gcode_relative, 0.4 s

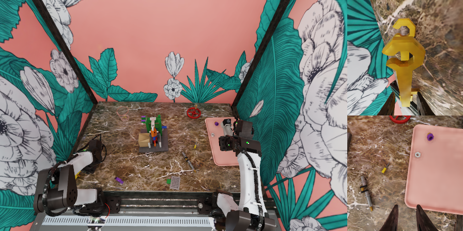R 267 -327 222, 56 10 -82, 17 -99 -1, 25. L 171 460 43, -6 72 -69, -16 -69 -71, 32. Camera -122 -60 910, 63 -1 -78, 1 -100 2

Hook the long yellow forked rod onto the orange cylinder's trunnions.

T1 G91 G1 X0.0 Y0.0 Z0.0 A0.0 B0.0 C0.0 S24.8
T2 G91 G1 X-0.4 Y0.3 Z0.1 A0.0 B0.0 C0.0 S28.1
